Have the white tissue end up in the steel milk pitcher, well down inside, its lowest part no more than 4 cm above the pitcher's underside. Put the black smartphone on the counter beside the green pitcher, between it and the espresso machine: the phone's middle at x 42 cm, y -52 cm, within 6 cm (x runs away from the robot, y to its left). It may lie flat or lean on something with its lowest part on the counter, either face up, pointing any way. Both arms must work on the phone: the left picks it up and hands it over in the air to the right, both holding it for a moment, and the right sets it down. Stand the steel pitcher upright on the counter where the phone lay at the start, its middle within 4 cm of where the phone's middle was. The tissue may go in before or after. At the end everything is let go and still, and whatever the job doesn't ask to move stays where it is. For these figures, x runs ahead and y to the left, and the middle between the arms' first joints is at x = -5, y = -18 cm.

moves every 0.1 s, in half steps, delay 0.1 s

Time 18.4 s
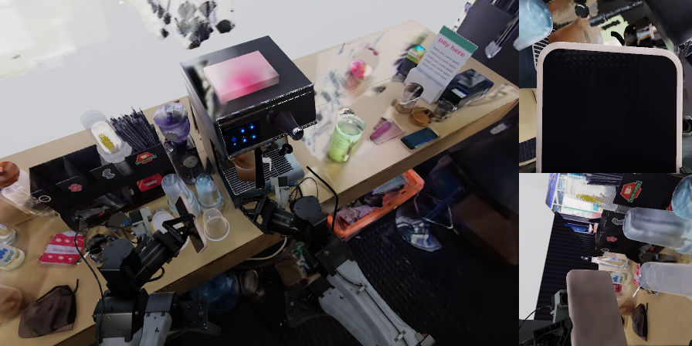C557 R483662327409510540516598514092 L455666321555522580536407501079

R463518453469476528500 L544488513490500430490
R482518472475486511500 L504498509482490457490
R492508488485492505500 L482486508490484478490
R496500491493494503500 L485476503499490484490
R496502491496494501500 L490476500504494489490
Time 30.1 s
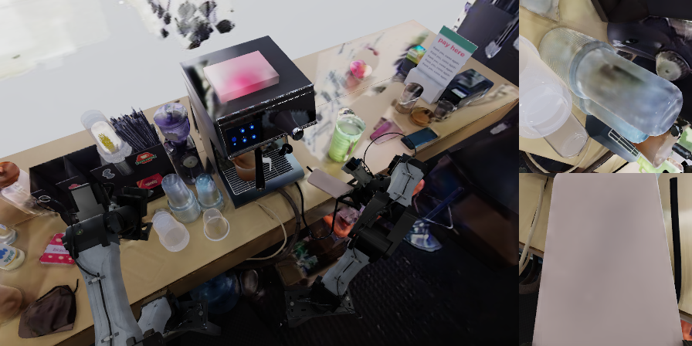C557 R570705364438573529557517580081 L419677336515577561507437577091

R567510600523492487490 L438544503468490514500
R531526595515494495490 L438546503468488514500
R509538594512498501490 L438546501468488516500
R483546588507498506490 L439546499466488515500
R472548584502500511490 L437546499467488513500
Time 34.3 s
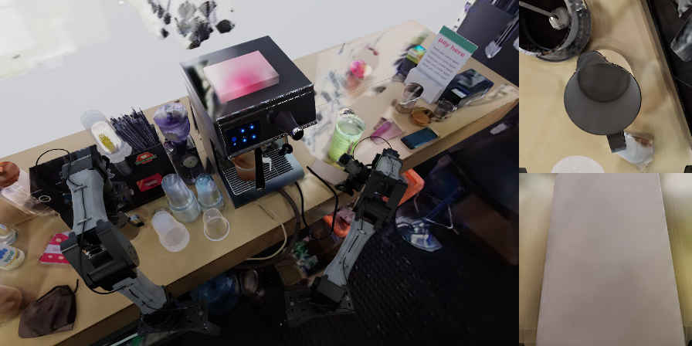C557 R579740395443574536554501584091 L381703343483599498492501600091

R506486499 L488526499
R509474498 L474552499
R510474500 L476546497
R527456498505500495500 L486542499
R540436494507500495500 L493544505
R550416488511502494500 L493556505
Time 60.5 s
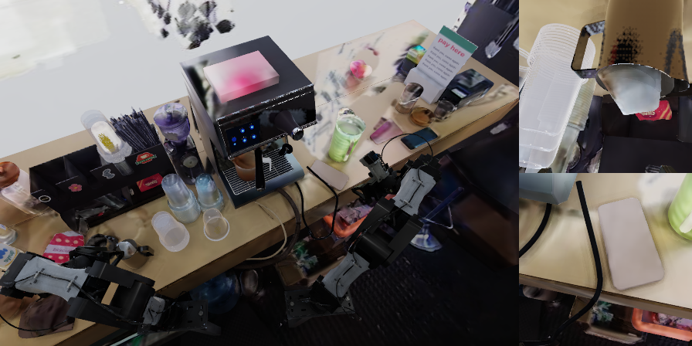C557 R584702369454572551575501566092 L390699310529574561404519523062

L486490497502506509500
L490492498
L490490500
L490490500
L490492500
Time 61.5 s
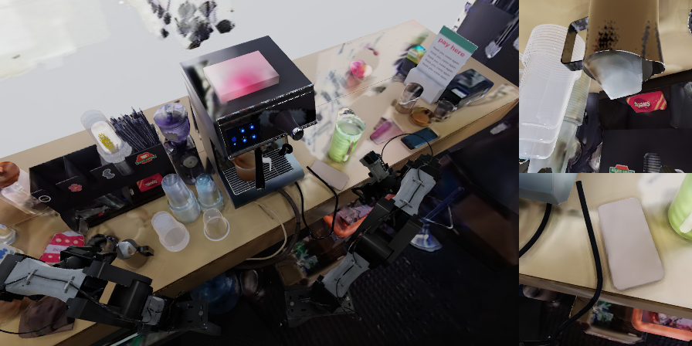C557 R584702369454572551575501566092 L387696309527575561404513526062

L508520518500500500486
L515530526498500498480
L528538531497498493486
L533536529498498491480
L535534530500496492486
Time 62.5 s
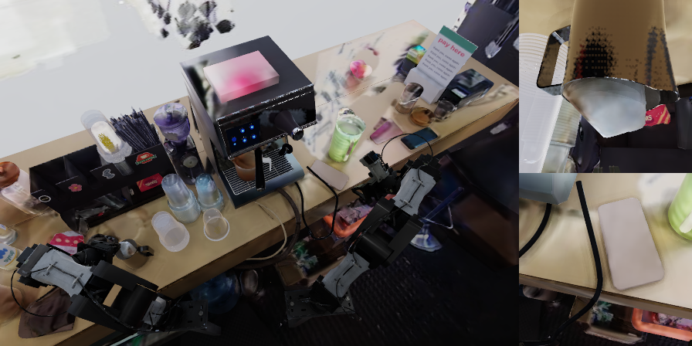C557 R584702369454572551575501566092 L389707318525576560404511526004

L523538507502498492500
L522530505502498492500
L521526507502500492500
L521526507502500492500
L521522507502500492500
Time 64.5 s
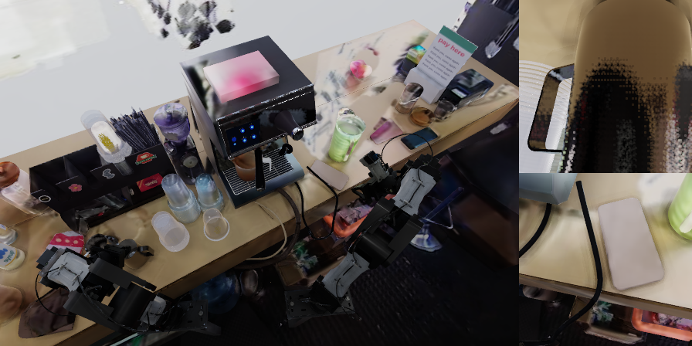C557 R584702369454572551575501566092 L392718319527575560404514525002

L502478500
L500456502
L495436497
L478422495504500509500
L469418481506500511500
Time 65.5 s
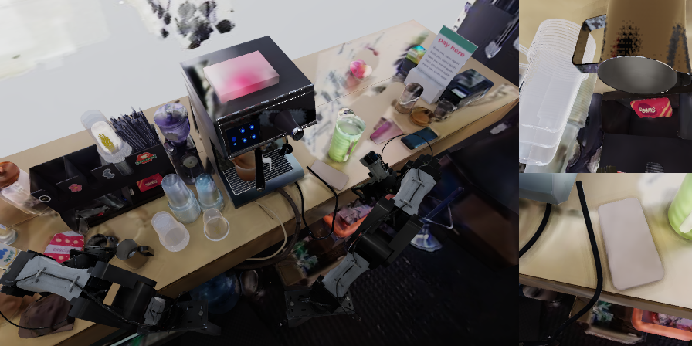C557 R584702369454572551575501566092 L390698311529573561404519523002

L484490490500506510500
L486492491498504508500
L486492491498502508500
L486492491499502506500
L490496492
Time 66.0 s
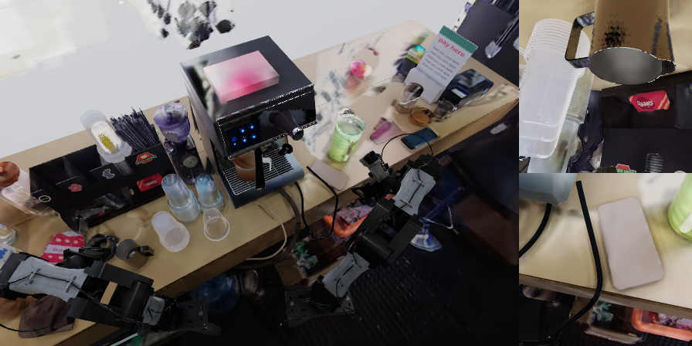C557 R584702369454572551575501566092 L388697310528573562404515525002

L493498492
L497500495
hold
hold
hold
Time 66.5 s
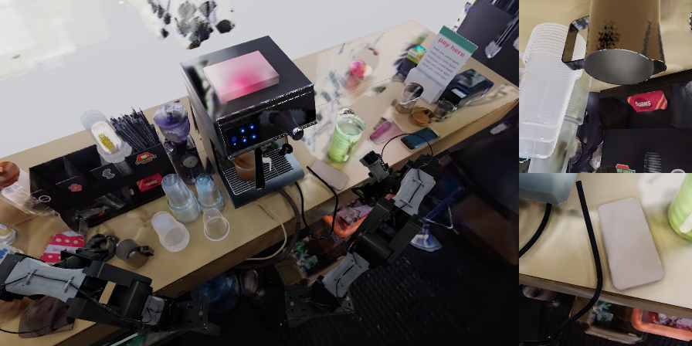C557 R584702369454572551575501566092 L387696309527574561404514526002

hold
hold
L500500500500500500540
L500500500500500500540
L500500500500500500540
L500500500500500500532
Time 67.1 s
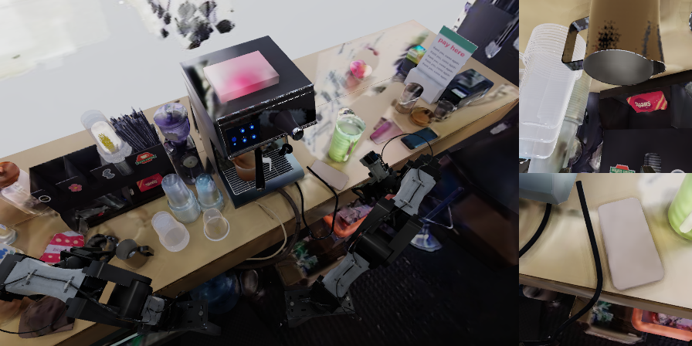C557 R584702369454572551575501566092 L387696309527574561404514526046

L500500500500500500521
L500500500500500500506
hold
hold
hold
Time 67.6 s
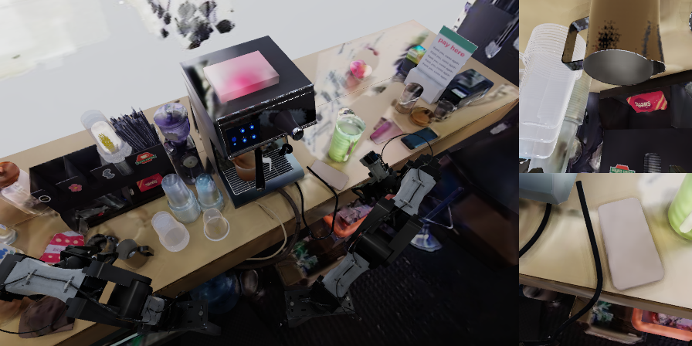C557 R584702369454572551575501566092 L387696309527574561404514526072

hold
hold
hold
hold
hold
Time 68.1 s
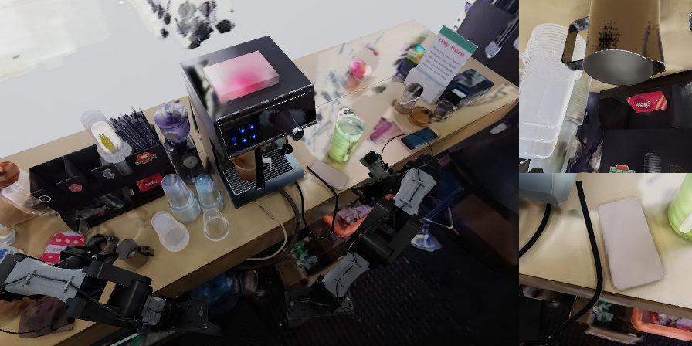C557 R584702369454572551575501566092 L387696309527574561404514526072

hold
hold
hold
hold
hold
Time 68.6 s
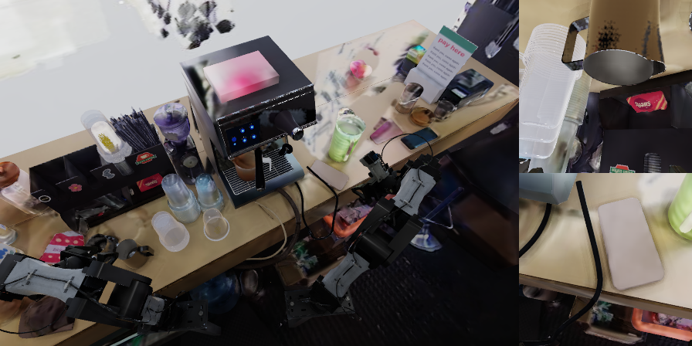C557 R584702369454572551575501566092 L387696309527574561404514526072

done
